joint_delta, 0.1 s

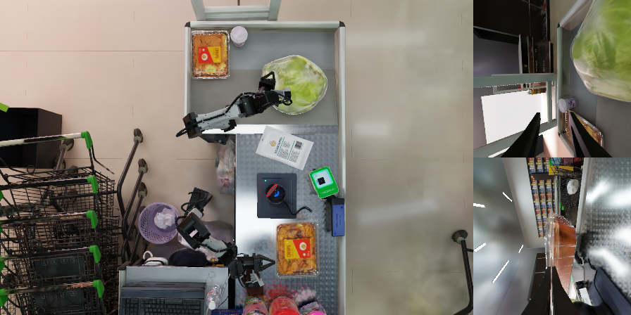R joints -26 93 42 47 -47 90, 434 -304 209, 93 36 -5, -6 3 -100, 2. L joints 38 53 53 -38 -42 52, 140 482 244, 5 89 -46, 15 -46 -87, 41. Camera 159 61 1976, -3 2 -100, 94 35 -2

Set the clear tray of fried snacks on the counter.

R433615454695413494498 L628566499414382383501
